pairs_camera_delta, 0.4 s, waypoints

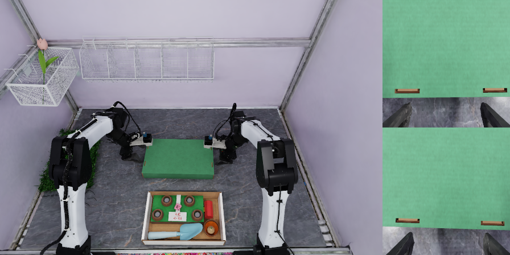R 114 127 968, -51 55 66, 1 -76 65, 77. L -227 117 979, 49 58 65, -3 75 -66, 78. Camera 864, 0 -65 -76

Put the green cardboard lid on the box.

R: position x=+11 y=+6 z=+8 rotation rx=-1.5 ry=+2.9 rz=-1.2 grip=+1 | L: position x=-5 y=+3 z=+2 rotation rx=-0.7 ry=-0.9 rz=+0.7 grip=+1
